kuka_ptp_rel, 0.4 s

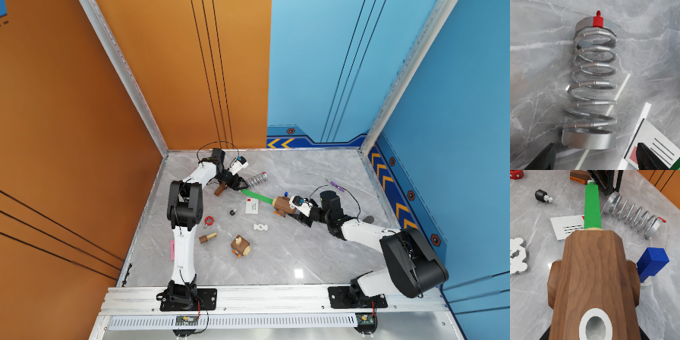R joints 19 84 31 17 -30 -34, 318 -104 83, 49 70 -51, 87 -45 22, 52. L joints -9 132 104 -44 41 34, 482 117 51, 12 -69 -72, -79 -51 35, 66. Camera -113 53 892, 63 0 -78, -1 -100 -2

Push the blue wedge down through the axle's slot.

R: PTP_REL {A1 -7.71, A2 6.17, A3 -2.22, A4 6.96, A5 -14.23, A6 -3.61}
R: GRIP(11.7)
L: PTP_REL {A1 -0.59, A2 -0.24, A3 -0.95, A4 1.75, A5 -0.50, A6 -1.09}
L: GRIP(66.7)
